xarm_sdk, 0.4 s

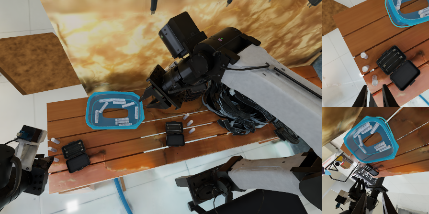R 267 -124 178, 6 54 -84, -71 -56 -42, 25. L 215 163 78, 45 -30 -84, -54 -84 1, 24. Camera 89 -30 615, 32 -26 -91, -32 -93 16
right.set_servo_cartesian([266.7, -123.8, 178.2, -153.6, 20.6, -41.7])
right.set_gripper_position(223)
left.set_servo_cartesian([215.0, 163.2, 77.6, 179.4, -32.9, -32.2])
left.set_gripper_position(214)

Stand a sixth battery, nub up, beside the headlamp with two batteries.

right.set_servo_cartesian([266.7, -123.8, 178.2, -153.5, 20.6, -41.7])
right.set_gripper_position(224)
left.set_servo_cartesian([201.1, 172.5, 99.5, 179.3, -33.1, -32.2])
left.set_gripper_position(222)
